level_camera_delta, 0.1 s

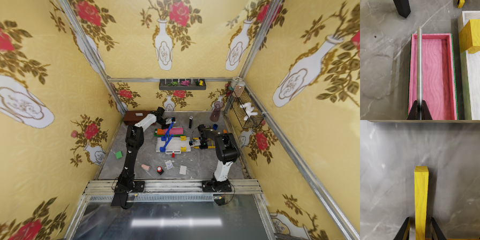R 187 879 434, 0 100 0, -1 0 100, 27. L -94 816 607, 60 80 7, 5 5 -100, 6. Camera 893, 0 76 65, 100 1 0

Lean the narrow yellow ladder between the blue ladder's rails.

R500500500500500500499 L498483496500498500494
